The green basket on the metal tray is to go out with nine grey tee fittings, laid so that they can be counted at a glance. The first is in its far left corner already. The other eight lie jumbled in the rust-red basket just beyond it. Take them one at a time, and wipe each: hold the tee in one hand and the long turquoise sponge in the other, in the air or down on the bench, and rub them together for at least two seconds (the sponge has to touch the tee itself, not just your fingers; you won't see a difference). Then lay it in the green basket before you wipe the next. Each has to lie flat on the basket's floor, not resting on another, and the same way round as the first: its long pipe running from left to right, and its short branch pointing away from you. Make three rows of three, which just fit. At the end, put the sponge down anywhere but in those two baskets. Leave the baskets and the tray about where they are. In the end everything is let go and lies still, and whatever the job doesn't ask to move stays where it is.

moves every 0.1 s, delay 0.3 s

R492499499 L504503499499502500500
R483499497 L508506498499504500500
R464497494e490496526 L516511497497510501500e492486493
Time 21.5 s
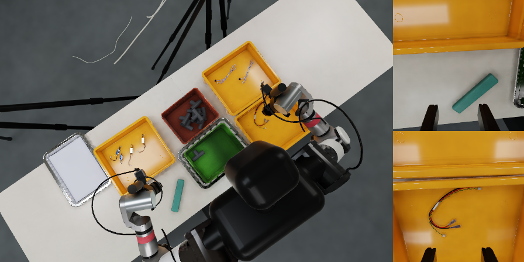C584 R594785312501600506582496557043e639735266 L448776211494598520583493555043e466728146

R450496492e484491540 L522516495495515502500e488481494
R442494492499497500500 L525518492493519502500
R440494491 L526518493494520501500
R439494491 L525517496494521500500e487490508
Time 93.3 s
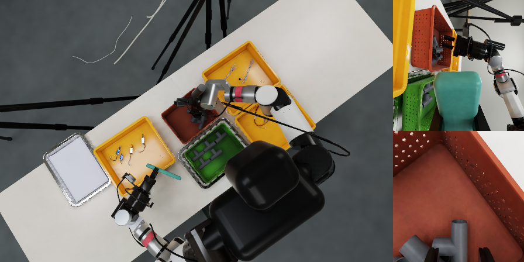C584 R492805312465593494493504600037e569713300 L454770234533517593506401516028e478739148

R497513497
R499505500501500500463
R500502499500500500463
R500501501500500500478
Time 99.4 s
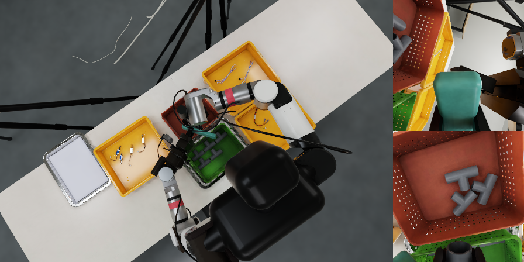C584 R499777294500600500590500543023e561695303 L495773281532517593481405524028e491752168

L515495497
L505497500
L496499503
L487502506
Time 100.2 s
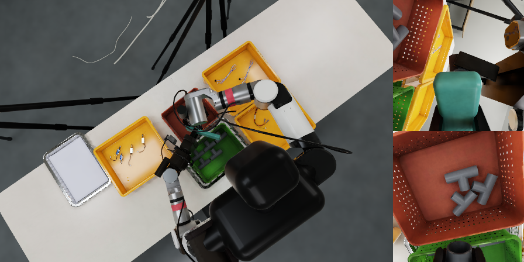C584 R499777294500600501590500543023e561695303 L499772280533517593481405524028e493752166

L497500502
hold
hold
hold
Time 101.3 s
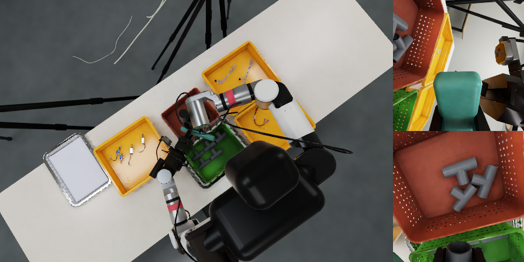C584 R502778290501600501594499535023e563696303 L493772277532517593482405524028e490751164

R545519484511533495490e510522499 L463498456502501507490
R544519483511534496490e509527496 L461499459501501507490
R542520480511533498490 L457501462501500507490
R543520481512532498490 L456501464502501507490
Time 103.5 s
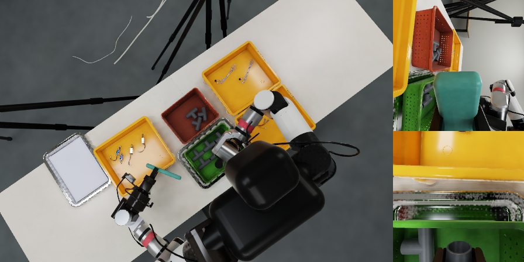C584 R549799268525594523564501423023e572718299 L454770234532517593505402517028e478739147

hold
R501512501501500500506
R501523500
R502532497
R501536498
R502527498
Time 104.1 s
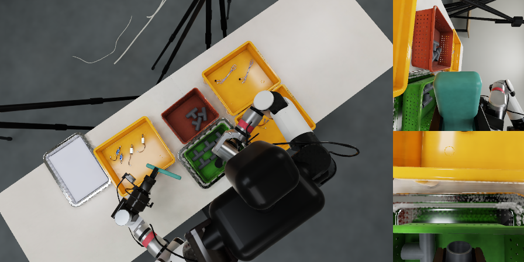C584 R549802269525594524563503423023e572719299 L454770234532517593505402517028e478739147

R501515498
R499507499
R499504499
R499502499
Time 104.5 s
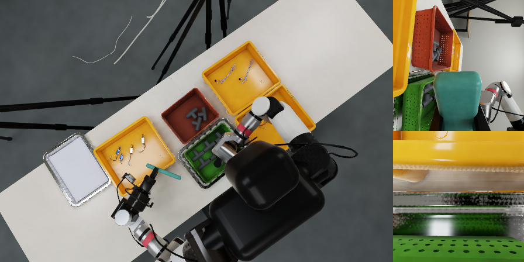C584 R550813268526594524563502423023e572724295 L454770234532517593505402517028e478739147

hold
hold
hold
hold
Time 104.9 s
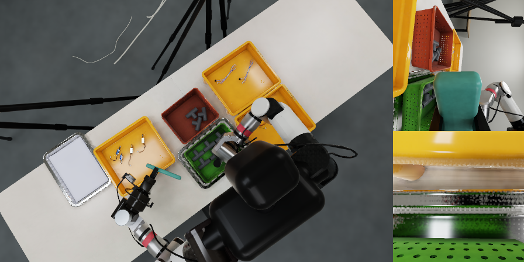C584 R550815268526594524563502423023e572725294 L454770234532517593505402517028e478739147

hold
R500500500500500500514
R500500500500500500507
hold
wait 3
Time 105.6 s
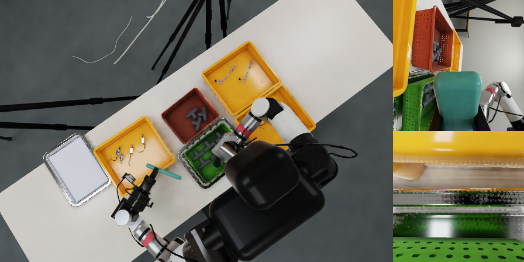C584 R550815268526594524563502423031e572725294 L454770234532517593505402517028e478739147

hold
R500492500
R500483500
R498463502499500502500
R496447504499500504500
R480449514499500506507
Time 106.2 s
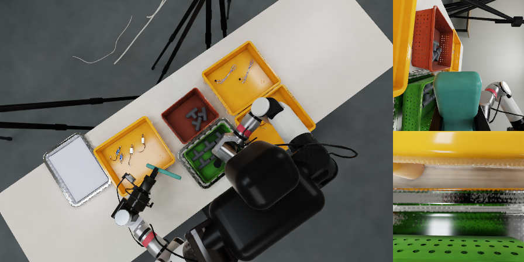C584 R550813267525594524564502423030e572724295 L454770234532517593505402517028e478739147

R466456521499499506507
R453472528499500508500
R447486531498500509500
R446495534498500508500
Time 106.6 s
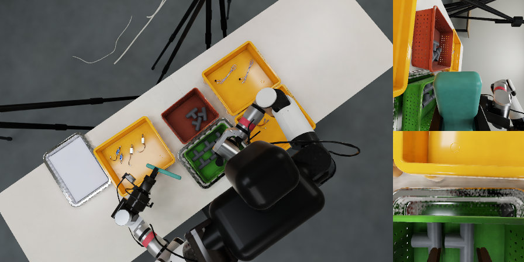C584 R545795270520596522564504423034e573715301 L454770234532517593505402517028e478739147

R446497533498500509500
R445498531498500509500
R445498531498500509500e487505491
R445503531498500509500e484510487
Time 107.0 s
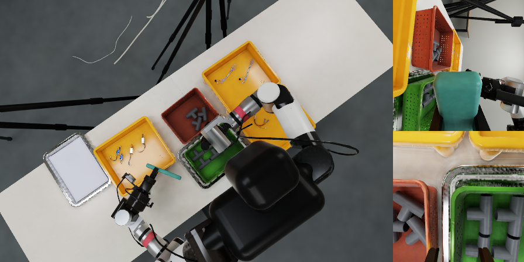C584 R523790283508598519565509425036e570708303 L454770234532517593505402517028e478739147

R447509530498500508500
R459524524498500506500
R469536518498500506500
R486534509498501504500
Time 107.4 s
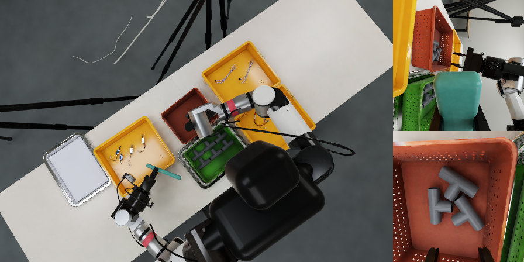C584 R500791296495599516565515426036e564710299 L454770234532517593505402517028e478739147

R496524503
R499511501
R500503499
hold
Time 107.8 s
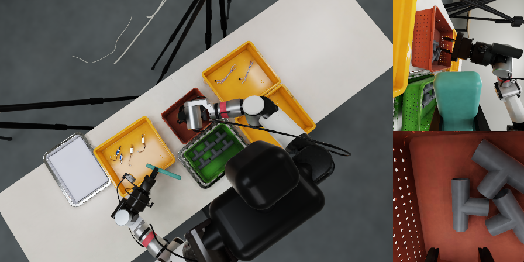C584 R489803303488598514564519425036e557715291 L454770234532517593505402517028e478739147

hold
R498508500
R497516501
R498522501500500500500
R498525502
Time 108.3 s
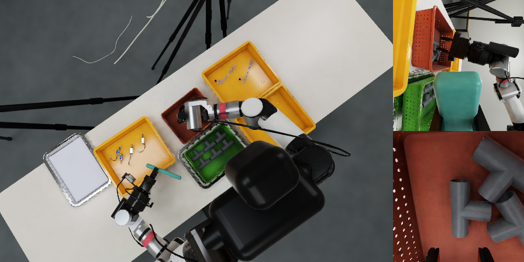C584 R489805303488598514564519425036e556717289 L454770234532517593505402517028e478739147

R499519501
R499511499
R499505500500501501464
R499501499500501501464
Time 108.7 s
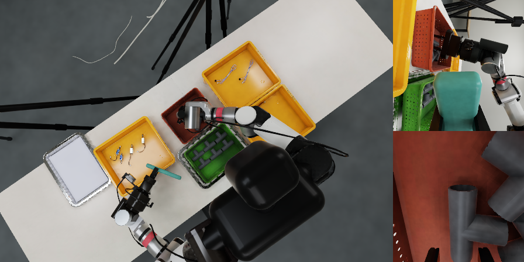C584 R488814304488598515564519426036e551720282 L454770234532517593505402517028e478739147

R500500500500500500479
R501500501500500500479
R500500501500500500479
hold
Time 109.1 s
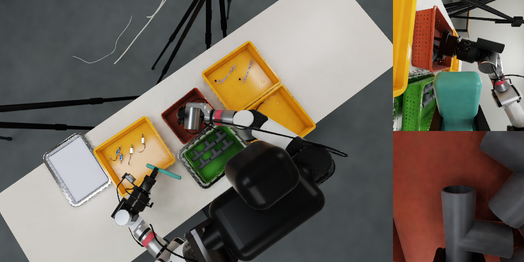C584 R487816304487598514564519425022e550721278 L454770234532517593505402517028e478739147

hold
hold
hold
R500495500
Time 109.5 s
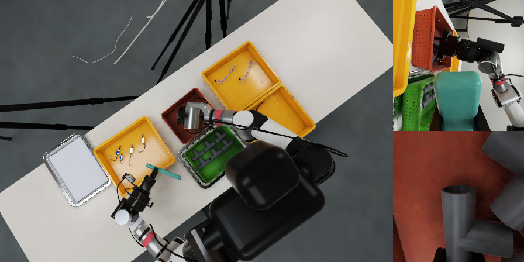C584 R487816304487598515564520426022e550721278 L454770234532517593505402517028e478739147

R500490499
R500489496500487498490
R500489491500474497490
R499492487500469498490
R500495487500467498490
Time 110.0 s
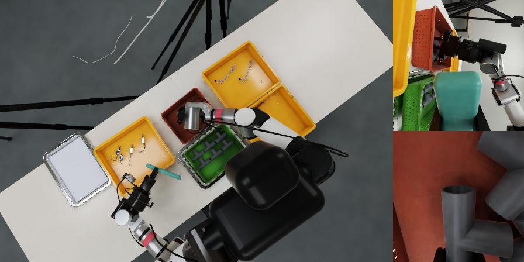C584 R487814303487598513567519428022e551720281 L454770234532518593505402517028e478739147

R500498487500467498490
R500499488500468499490
R500498488500468500490
R500498488500467501490
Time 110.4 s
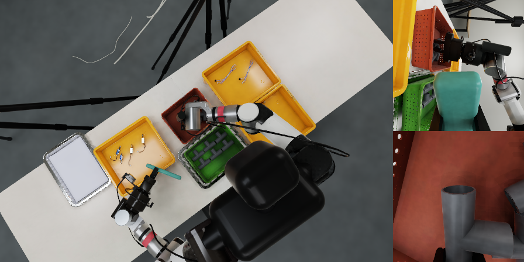C584 R487811297485599507593516466022e554719286 L454770234532517593505402517028e478739147

R500499488500467501490
R500500488500468501490
R500500486500469502490
R500500485501470503490
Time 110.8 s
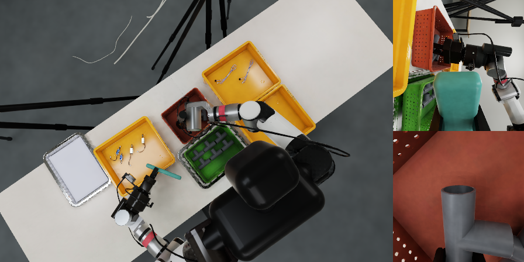C584 R486810292484599499597516516022e556718287 L454770234532517593505402517028e478739147

R501500489500479502490
R501500492500488501490
R501509496500495500490
R501519498
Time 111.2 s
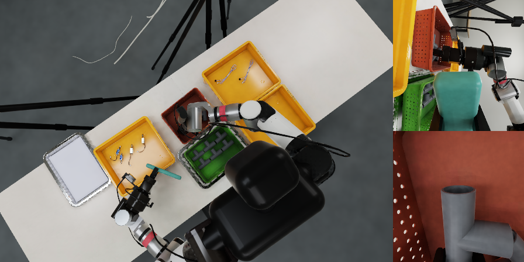C584 R486810286482598492580519557022e556719287 L454770234532517593505402517028e478739147

R501515498
R500506498
hold
hold
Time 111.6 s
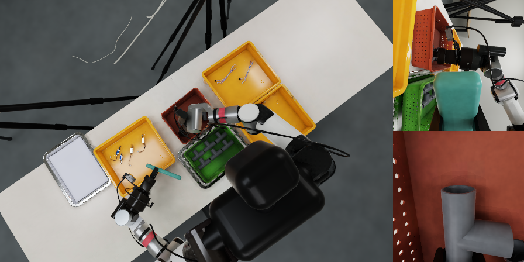C584 R487815285483598491575519563022e555721285 L454770234532517593505402517028e478739147

hold
hold
hold
hold
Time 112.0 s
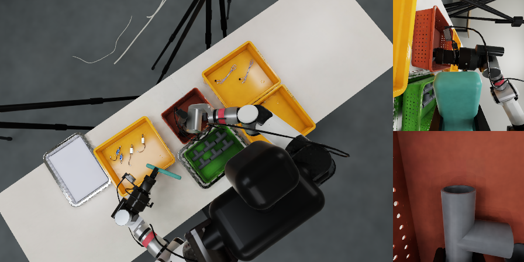C584 R487815285483598491575519563022e555721284 L454770234532517593505402517028e478739147

R500500499500500501514
R500500499500500501508
R501500503501500500506
R502500504
R501500503
R501500503
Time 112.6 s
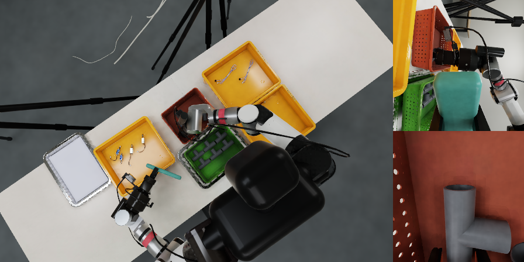C584 R486815284482598490575521563030e555721284 L454770234532517593505402517028e478739147

R501492502
R501484502
R501476505500510498500
R502471506499522497500
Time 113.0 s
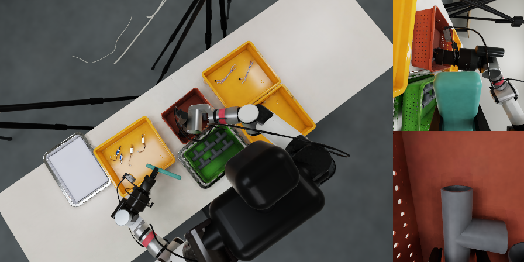C584 R486815284482598490576520562030e555721285 L454770234532517593505402517028e478739147

R501475507498532497500
R501481509497538497500
R502487511497540498500
R503490514498541498500
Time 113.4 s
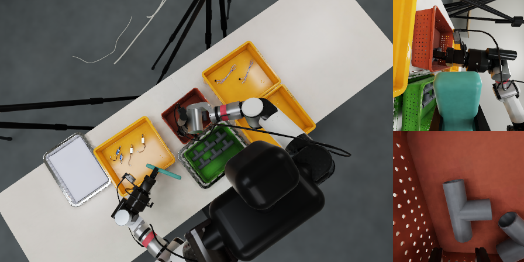C584 R486805284482598492589519542030e558717291 L454770234532517593505402517028e478739147

R505496516498541498507e506507500
R504500517497541499507e505510497
R503506512496540500500
R502509512498538500500
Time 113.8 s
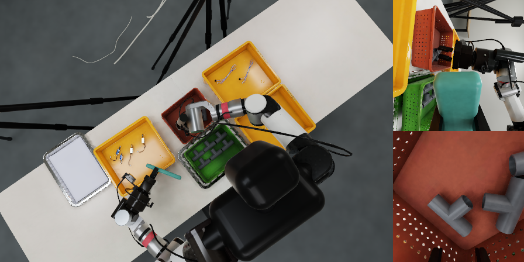C584 R487800289483599499597516481032e559715293 L454770234532517593505402517028e478739147

R501510506499526500500
R500509502499516500500
R500505501499508500500
R500501501
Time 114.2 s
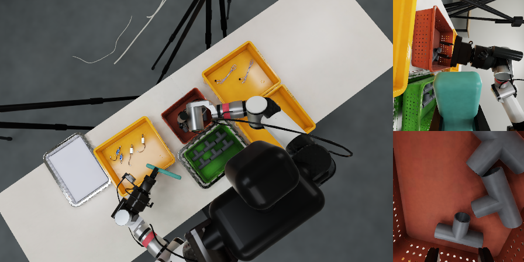C584 R488803294484599504571514431037e560719291 L454770234532518593505402517028e478739147

hold
hold
hold
hold
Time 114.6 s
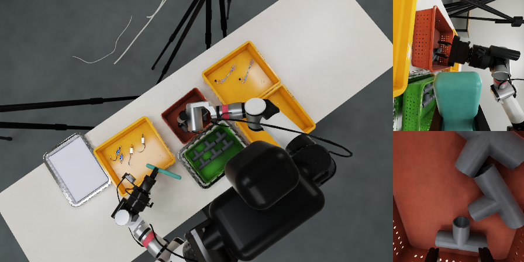C584 R488804294484599504564513424037e559720289 L454770234532518593505402517028e478739147

R499508500
R497517499500501501500
R497523498
R498526498499500500500
R499520499
R500513499
R499506500500500500464
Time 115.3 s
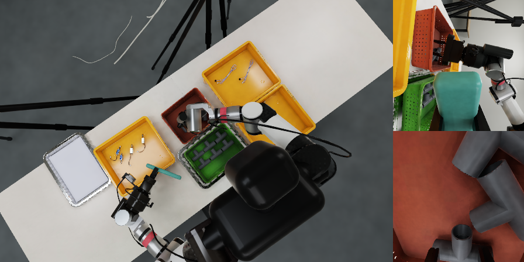C584 R486811294483598504563514424037e557722285 L454770234532518593505402517028e478739147

R500502499500500500464
R500500499500500500479
R500500500500500500479
R501500501500500500479
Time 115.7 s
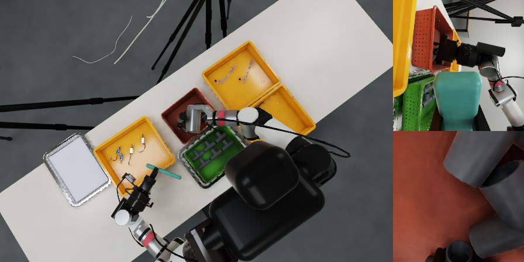C584 R486816294483599504563514423022e554723281 L454770234532518593505402517028e478739147

hold
hold
R501501502
hold
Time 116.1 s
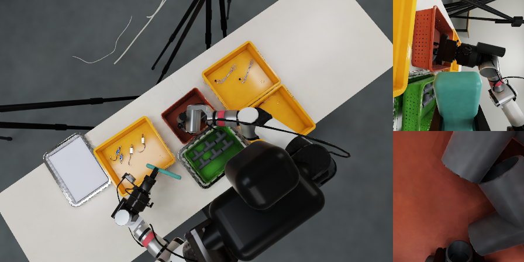C584 R486816293483598503563514424022e554723281 L454770234532518593505402517028e478739147

hold
hold
hold
R500495499
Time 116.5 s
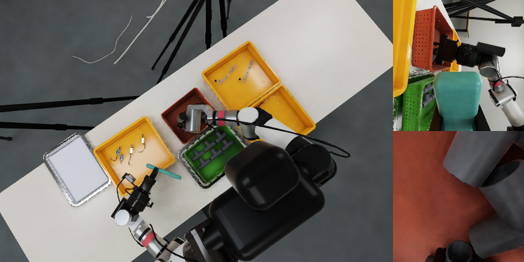C584 R486816294483599504563514423022e554723281 L454770234532517593505402517028e478739147

R500490499
R502477502 L507500506
R502467503 L514501512
R506457503501491500490 L530502524500502500490
R512451503501483499490 L541502534500503500490
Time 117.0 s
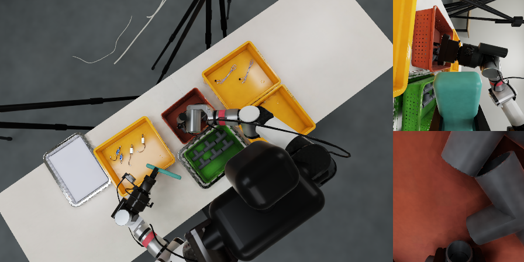C584 R486813293483599503563513423022e556722284 L455770234532518593505402517028e478739148

R517450504501479499490 L549501540501504500490
R520451503501477500490 L550501542501504500490
R520458503501481500490 L549500542501504499490
R517465503501485500490 L547500540501504499490
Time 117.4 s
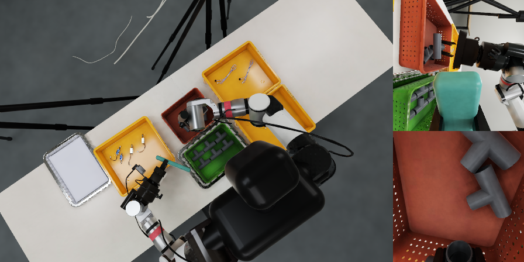C584 R490795293484599500575512435022e563716295 L468771245535518592506402517028e483743149

R512476501501491500490e514495509 L535500529501503500490
R508485502501496501490e510499504 L522499519
R504494501 L509499509
R502498502 L503499503e505503504
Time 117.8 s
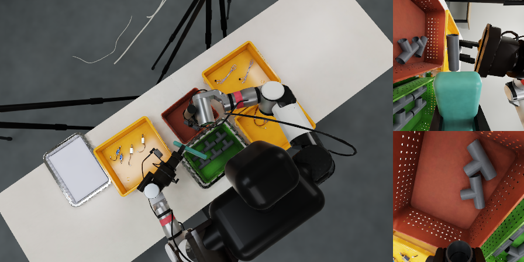C584 R497779293484599497589513457022e571709303 L487772261540517590506402516028e488748156

Le504502503
hold
hold
hold
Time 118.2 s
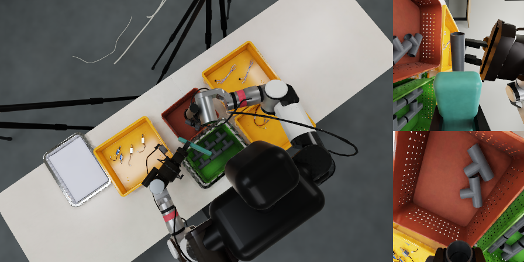C584 R498777294483599497590514459022e573709304 L491771265540517590507401516028e490749159

L509504516
L520507531
L524507539
L520507541
L514504529
